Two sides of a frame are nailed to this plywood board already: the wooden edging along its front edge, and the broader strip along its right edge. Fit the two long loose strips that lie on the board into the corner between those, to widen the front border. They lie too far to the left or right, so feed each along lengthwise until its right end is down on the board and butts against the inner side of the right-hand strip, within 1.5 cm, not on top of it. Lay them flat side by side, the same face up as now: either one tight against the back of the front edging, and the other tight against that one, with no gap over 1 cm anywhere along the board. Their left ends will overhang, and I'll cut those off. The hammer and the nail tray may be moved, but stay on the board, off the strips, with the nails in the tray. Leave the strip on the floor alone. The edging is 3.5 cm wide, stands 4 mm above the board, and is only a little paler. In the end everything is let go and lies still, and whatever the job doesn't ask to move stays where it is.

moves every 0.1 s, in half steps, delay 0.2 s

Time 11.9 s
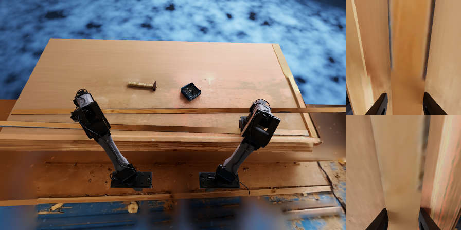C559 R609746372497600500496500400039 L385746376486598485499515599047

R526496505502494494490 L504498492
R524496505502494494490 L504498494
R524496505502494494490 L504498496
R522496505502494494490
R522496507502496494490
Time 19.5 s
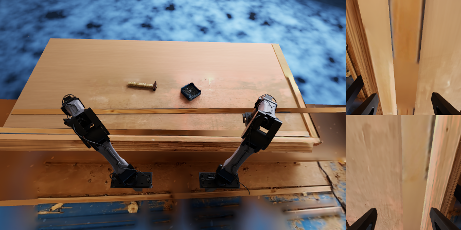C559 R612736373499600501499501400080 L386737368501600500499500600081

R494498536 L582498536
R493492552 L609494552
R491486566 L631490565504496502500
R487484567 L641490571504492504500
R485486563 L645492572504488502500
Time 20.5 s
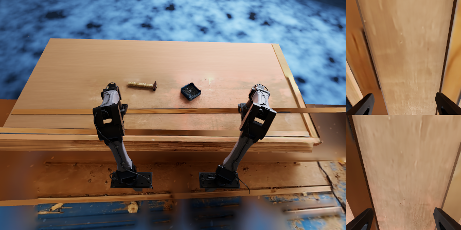C559 R609738392500600502501502400080 L430736386501600500506500600082

R477488551 L649518558490484499500
R478488545496502502500 L650520548486484499500
R478490533494502504500 L647518532486484499500
R479490525494502504500 L643516519486484501500
R479492513494502504500 L626518500484484503500
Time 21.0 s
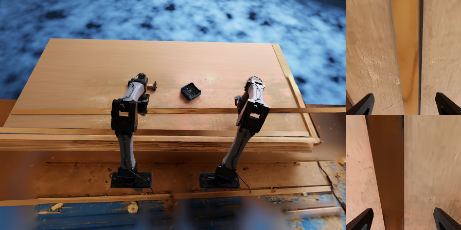C559 R606737405500600503502503400080 L465734405501600506504494600082

R480492503496502502500 L611520490484486503500
R482494499 L575526480482486505500
R486496499 L551530479484488505500
R490508497 L525540479484490505500
R492518498 L509550482486492505500
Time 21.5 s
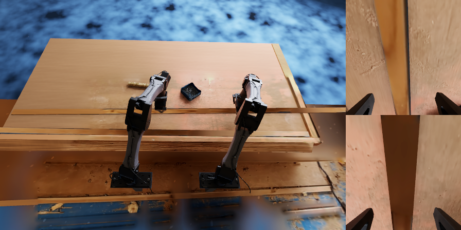C559 R604738408500600502501502400080 L488734407502600506502494600082

R492532498 L503560484486494505500
R494538504 L503570484488496505500
R496536506 L501572486488496505500
R497532510 L503570490490496503500
R497526510 L502558494492496504500
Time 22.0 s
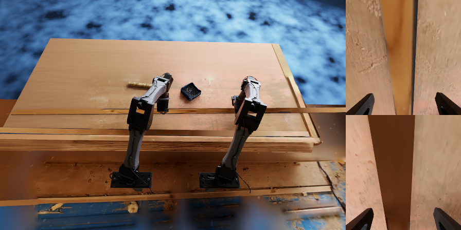C559 R603742406499600500501500400080 L488738406502600503500497600082

R497520510 L504552492492496504500
R496516508 L504548492492498504500
R496514506 L503548490492498504500
R496512504 L501546488490498503500
R496510504 L501544488490498503500
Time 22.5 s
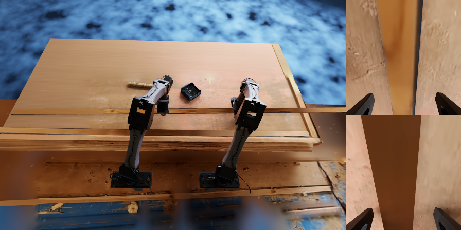C559 R604745407499600501501501400080 L488742406502600503499497600082

R496508504 L503540488490498503500
R496508504 L505540488490498503500
R496506504 L503540488490498503500
R494506504 L503540488490498503500
R494506502 L503532490492498504500
R496504502 L502516494
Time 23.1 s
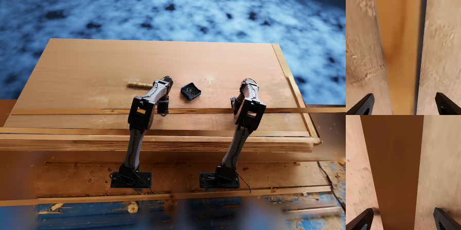C559 R604746407500600501501501400080 L488744406501600502499498600082

R496504502 L502508496
R496504502 L500508498
R496504502 L500508498
R496502502 L500508496
R496502502 L500508496
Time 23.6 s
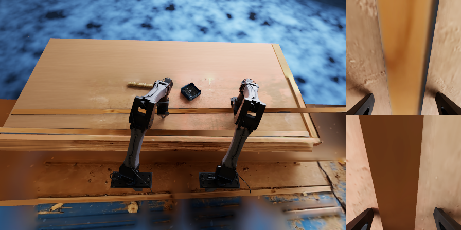C559 R603747407500600501501501400080 L488746405500600500498500600082

R496502502 L500508496
R498502502500500502460 L500508498
R498502502500500502460 L500508498
R498502502500500502460 L500508496
R500500500500500502460 L500508496
R500500498500500502461 L500508498
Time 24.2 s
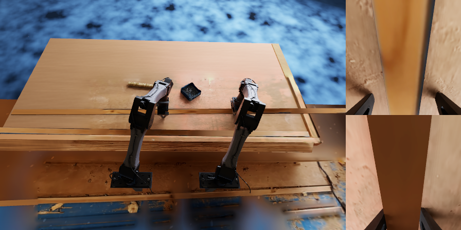C559 R603747407500600501500501400039 L488746405500600500498500600082

R500500498500500502461 L500508496
R500500500500500502461 L500508498
L500508496
L500508496
L500508498
L500508496
R500496498 L500508496
R500492498 L500508496
R500476498 L500508496
R502458498 L500508496
R498450498 L500508498
R494440498 L500508498
R470442496 L500508498
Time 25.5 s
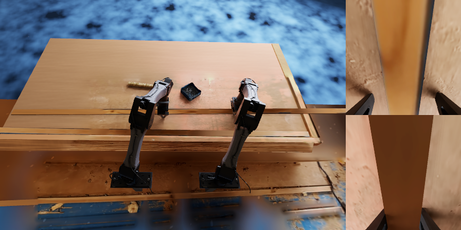C559 R603746407500600500500500400039 L488746405500600500498500600082

R450448495 L500508498
R414450496 L500508496
R388450492 L500508496
R366442493 L500508498
R352442498508500500490 L500508496
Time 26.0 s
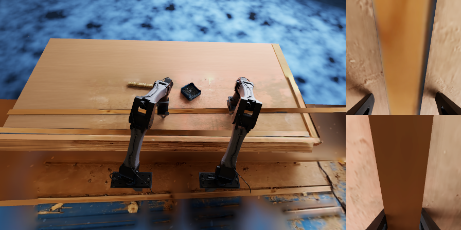C559 R595746407500600497501497400039 L488746405500600500498500600082

R358442505510502501490 L500508498
R371442509512504501490 L500508498
R405444509512506501490 L500508496
R432448506512508503490 L500508496
R466456506512508503490 L500508496
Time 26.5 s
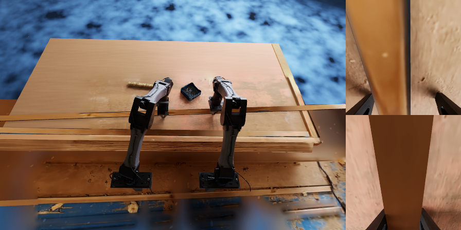C559 R565746406501600495504495400039 L488746405500600500498500600082

R490462507512508503490 L500508496
R502468508512508503490 L500508496
R502476508512508503490 L500508496
R504478508510506503490 L500508496
R504478508510504503490 L500508496
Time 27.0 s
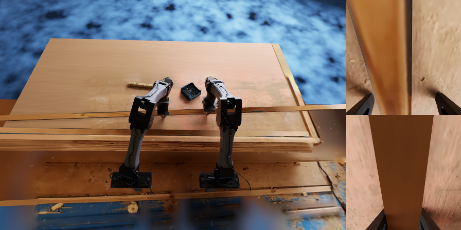C559 R558746406501600496503496400039 L488746405500600500498500600082

R506478508508504500490 L500508498
R506478508508504500490 L500508496
R506478508508504502490 L500508496
R506478508508504502490 L500508498
R506478508508504502490 L500508496
R502478508508502500490 L500508498
R502478508508502500490 L500508498
R502480508506502500490 L500508498
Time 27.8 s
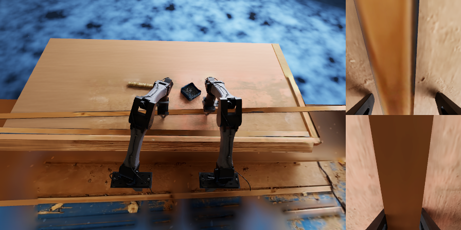C559 R558747406500600497503497400039 L488746405500600500497500600082

R502480508506502500490 L500508498
R502480506 L500508496
R502480504 L500508496
R502482502 L500508498
R502488502 L500508496
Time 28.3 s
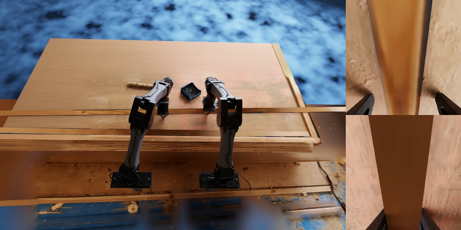C559 R558746407501600499501499400039 L488746405500600500497500600082

R502494500 L500508496
L500508498
L500508496
L500508496
L500508498
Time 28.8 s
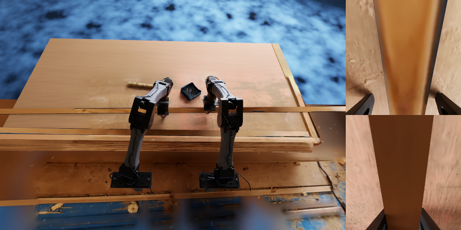C559 R558744407501600501500501400039 L488746405500600500497500600082

L500508496
L500508496498500502460
L500508496498500502460
L498508494498500502460
L498506492496500502460
R496502498 L498506492496500502462
R496502498 L499506490496500502462
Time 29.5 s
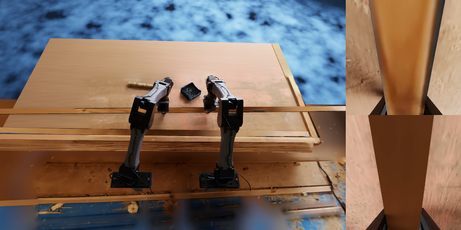C559 R559744408501600501500501400039 L488746406501600501497499600040

R496500498 L498506492496500502462
R496502498 L498506492
R496500498 L498506492
R496500498 L496506492
R496500498 L498506492
R496500498 L498506492
L498506492
L499506490
L498506492
R498502498498500502514 L498506492
R500502498498500502507 L498506492
R498504498498500502506 L498492492
R508518494 L498478492
R512526491498502492500 L497460490
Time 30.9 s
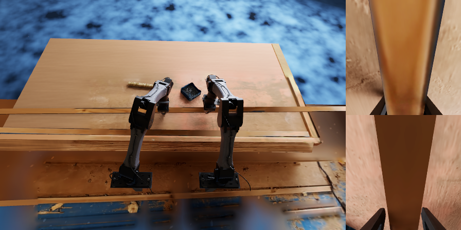C559 R557742408496600500502501400047 L488746406501600501497499600040

R515528487501504490500 L497440490
R521528475501504490500 L487436487
R526526469501504490500 L479436487
R536518466505504490500 L451444475
R548514456507506490500 L425444470506502498490
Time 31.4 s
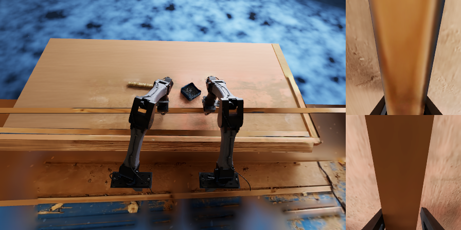C559 R556744405495600498503498400046 L487745404499600497497503600039

R565514451507506488500 L380438466510502501490
R577514452507506488500 L351438472516502501490
R585518452507506488500 L335440477520504501490
R587522448507506488500 L331440483522504501490
R589522446505504486500 L332442489524506503490
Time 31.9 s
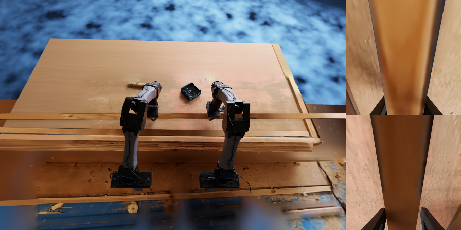C559 R562743394493600498503498400046 L469745392499599489497511599039

R589522446503504484500 L334446491526508503490
R588522456501502484500 L334448495526506503490
R590524463499502484500 L332450497524506503490
R592524473499502482500 L332450505524506505490
R591524475497502482500 L333452509522506505490
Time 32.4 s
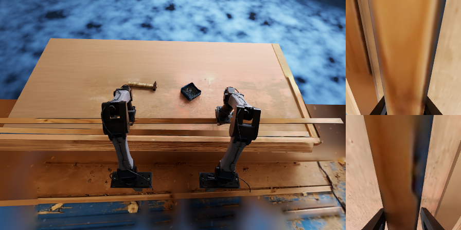C559 R576742386491600501501502400046 L433744383500599490497510599039

R589524479497502482500 L333450517520508507490
R589524481495502482500 L330454529518508507490
R591524483493502482500 L333466523512508507490
R591524485493502484500 L337474510506504504490
R583528484491502484500 L358474497
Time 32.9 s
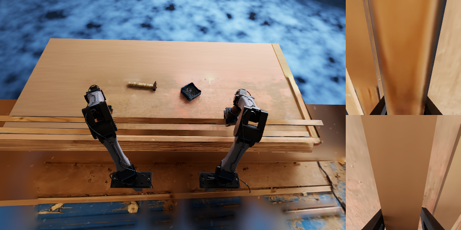C559 R589742385492600505500505400046 L399741385499600499499501600039

R571538480487502485500 L376472494
R555542477485502487500 L416472494500504506490
R545540480487502487500 L444474495500506506490
R537538482489504487500 L472476493498508504490
R531536484489504485500 L484478495498508504490
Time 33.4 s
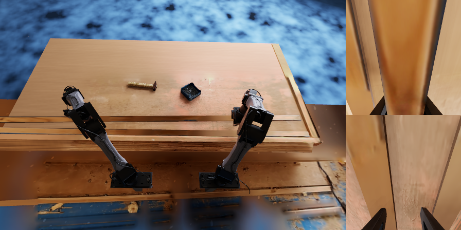C559 R597741385493600506501506400046 L376743385498600500495499600039

R529538485489506485500 L490476497500510504490
R529538485489506485500 L492474498500508504490
R529536485489506487500 L500472498500508504490
R529538485489506487500 L506472498500506504490
R527532487491506488500 L514472499500506504490
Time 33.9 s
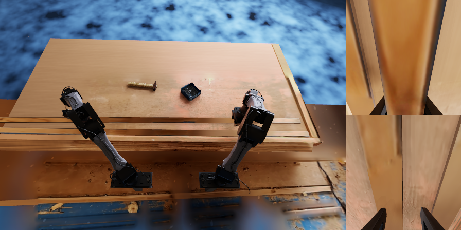C559 R598741384494600505501505400046 L375744385499600499497500600039

R522520493495504488500 L520472495500504504490
R516516495497504490500 L526468497502504504490
R512514497498504494500 L528460505506504506490
R506512496 L528454509508504506490
R502510494 L532456508508504506490
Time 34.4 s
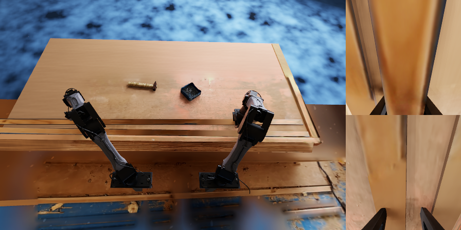C559 R601744383498600501501501400046 L378746383499600496497504600039

R498508494 L534462510508504506490
R494508494 L534470510508504504490
R490508491 L530474510506504504490
R490508491 L528480507504504502490
R490508491 L528480507
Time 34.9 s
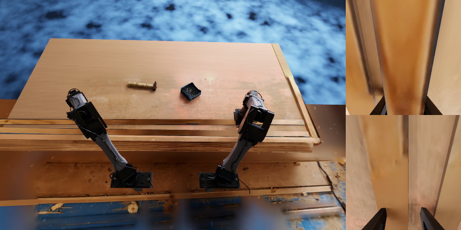C559 R603744384500600502499502400046 L380747383497600498497502600039

R490508491 L528480507
R490508491 L528480507
R490508491 L528480507
R490508491 L528480507
R490508491 L528480507
R490508491 L528480507
R490508491 L528480507
R490508491 L528480507
R490508491 L528480507
R490502491496500502516 L528480507
R490498491496500502516 L528480507
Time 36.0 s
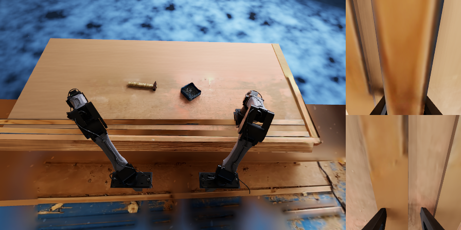C559 R603744384500600502499502400046 L380747383496600499497501600039

R490482497498500502509 L528480507
R494466504 L528480507
R495462510496498498500 L528480507
R495458516492498494500 L528480507
R497462526485498487500 L528480507
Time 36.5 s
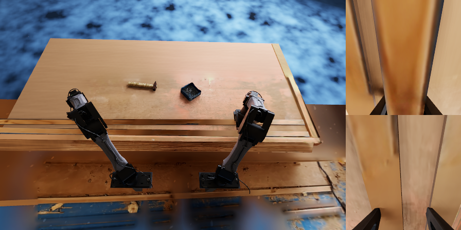C559 R603743382500600499498499400061 L380747383496600499497501600039

R493472526475498481500 L528480507
R493482518473498483500 L528480507
R496484508473500483500 L528480507
R498488494481502487500 L528480507
R500492492486502491500 L528480507
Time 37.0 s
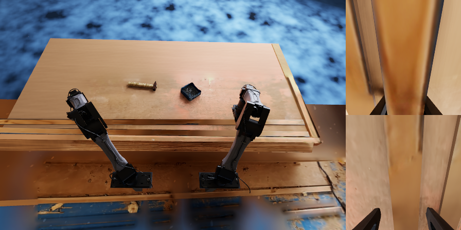C559 R603742389508599490499490400061 L380747383496600499497501600039

R499498490492500496500 L528480507
R496504494494498498500 L528480507
R494504496 L528480507
R494504498 L528480507
R494500496 L528480507
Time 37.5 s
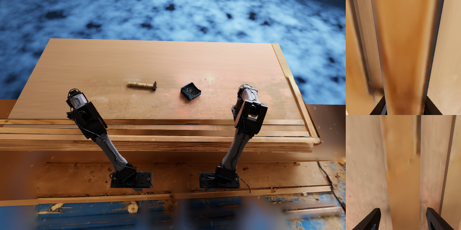C559 R603744388512598484497484401061 L380747383496600499497501600039

R496496496 L528480507
R497494488 L528480507
R497492480 L528480507
R496492470 L528480507
R494490460 L528480507
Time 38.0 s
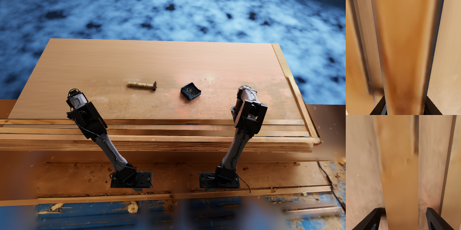C559 R603745387512598484497485401061 L380747383496600499497501600039

R494490462494496502500 L528480507
R496490462494496502500 L528480507
R498490462494496502500 L528480507
R496490456492496502500 L528480507
R496488458490496503500 L528480507
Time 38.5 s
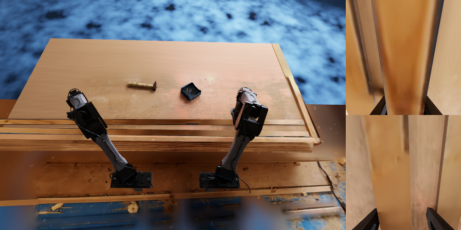C559 R602745384514598488497488401061 L380747383496600499497501600039

R496488452488498503500 L528480507
R497488446486498505500 L528480507
R497488442486498505500 L528480507
R495486440484498505500 L528480507
R495486438482498505500 L528480507
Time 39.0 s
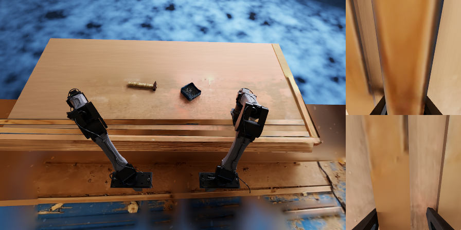C559 R602746384515598491497492400061 L380747383496600499497501600039

R495486440480500505500 L528480507
R495486440478500505500 L528480507
R495484440478500507500 L528480507
R495484440478500507500 L528480507
R495484440478500505500 L528480507
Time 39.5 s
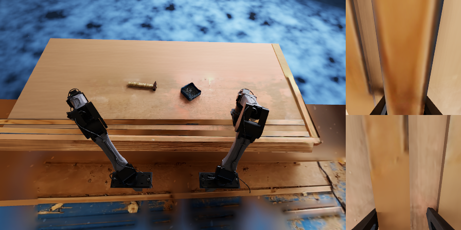C559 R602746384515599493498493400062 L380747383496600498497501600039

R495484440478500505500 L528480507
R495484440478500505500 L528480507
R495484440478500505500 L528480507
R495484440478500505500 L528480507
R495484440478500505500 L526480507
R495482440476500505500 L522480507
R495478440474500505500 L518480507
R495476440472500505500 L512480509
R495472440470500504500 L508480508
R495472442472500505500 L506480508
R496474458478500503500 L506480508
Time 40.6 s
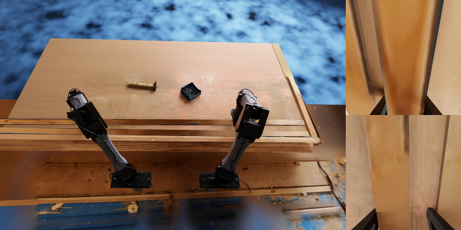C559 R602745382514598489498490401062 L380747383496600498498502600039

R497476476486498501500 L508480508
R499478488492498502500 L508480508
R498480496 L508480508
R498480498 L508480508
R498482498 L508480508
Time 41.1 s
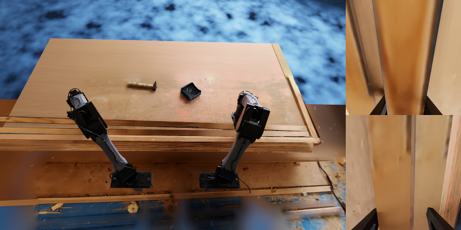C559 R602745377513597482497482402062 L380747383495600498500502600039

R498488496 L508482506
R498494496 L508488502
R498496496 L506492500
R498496496 L506492500
R498496496 L506492500
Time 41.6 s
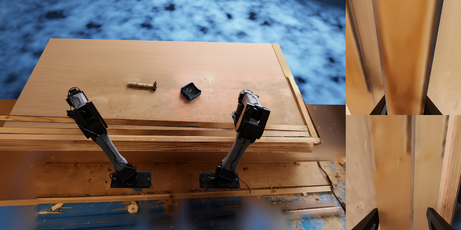C559 R602742377513597481498481402062 L380745384495600499500502600039

R498498496 L506492500
R498498496 L506492500
R498498496 L506492500
R498498496 L506494500
R498498496 L506494500
R498498496 L506494500
R498498496 L506494500
R498498496 L506494500
R498498496 L506494500
R498498496 L506494500
R498500496 L506494500
R498500496 L506494500
R498500496 L506494500
R498500496 L506494500
R498500496 L506494500
R498500500 L506494500
R498500502 L506494500
R497500516 L506494500
R499500528 L506494500
R500504536 L506496500
R502514546 L504498500
R501506550516500501500 L502502500
R503494550524502501500 L500508500
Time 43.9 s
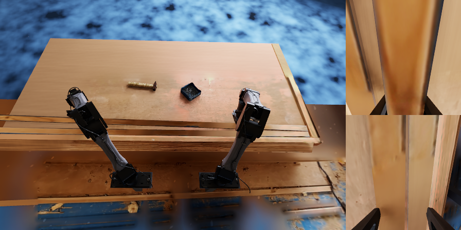C559 R602739376511596474499474403062 L380745384495600498500502600039

R504476548532502506500 L498510502
R503462552540502510500 L498514502
R503452556546504510500 L496516502
R507452556546504510500 L496516502
R505462556542504508500 L496518502
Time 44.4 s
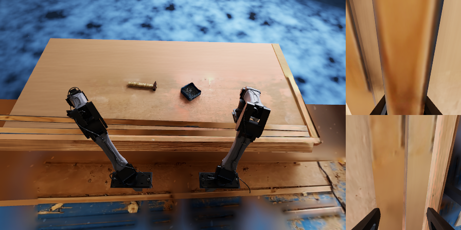C559 R601735376507597477500477403062 L380745384495600498500502600039

R501474554538502508500 L496518502
R503476556536502506500 L496518502
R505476556536502506500 L496520502
R507478556536502504500 L494520502
R509476559536502504500 L496520502
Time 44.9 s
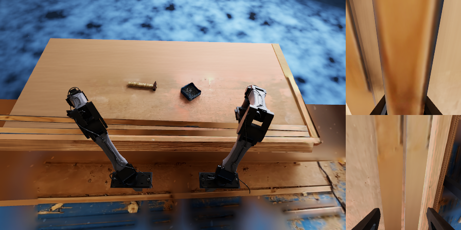C559 R601730376501599484501484401062 L380745384495600499500501600039

R509474561538502502500 L498518500
R509478561536504500500 L500518500
R511480561534504500500 L498514498
R511486559532504498500 L498510496
R513488559530504498500 L498506494
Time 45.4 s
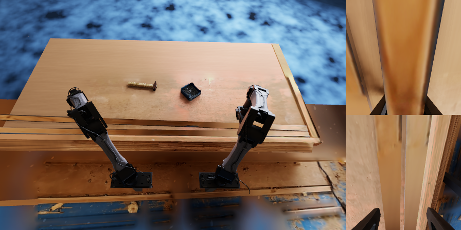C559 R600728376498599487501487401062 L380747385496600500500500600039

R513488561532502498500 L500506494
R513488561532502498500 L498504494
R515490559530502496500 L498504496
R517492557528502493500 L500504496
R518496549522502493500 L500504496
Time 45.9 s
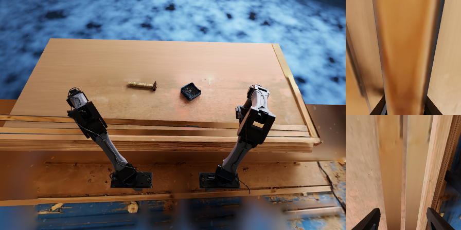C559 R600727377496599490500490400062 L380747385496600500500500600039

R516500539518502493500 L500504496
R514502531512502493500 L500504496
R511502521508500494500 L500504496
R507502512504500496500 L500504496
R504502504 L500504496
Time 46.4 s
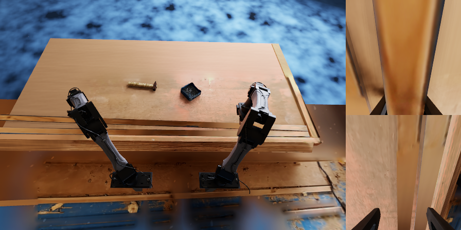C559 R601726383498600499500499400062 L380747385496600500500500600039

L500504496
L500504496
L500504496
L500504496
L500504496
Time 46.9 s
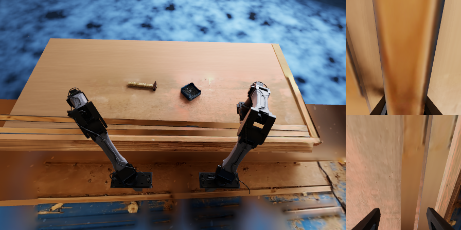C559 R602726384499600501500501400062 L380747385496600500500500600039

L500504496
L500504496
L500504496
L500504496496500502524
L500502496494500502524
L498498494486502507521
L500500500500500500500
L500500500500500500500
hold
L500500502498514504500
